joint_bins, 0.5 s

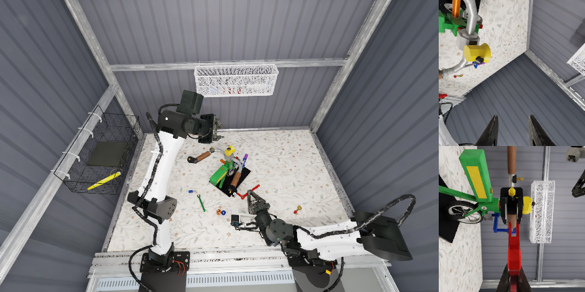R joints 79 72 19 54 61 -92, 198 -51 213, 95 31 2, -2 1 100, 7. L joints -24 111 145 -80 26 -104, 369 56 390, 39 -66 -65, 80 -12 59, 33. Camera -118 74 898, 64 -1 -77, -3 -100 -1

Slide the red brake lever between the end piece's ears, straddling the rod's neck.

127 130 129 129 127 128 0 128 128 128 128 128 128 93
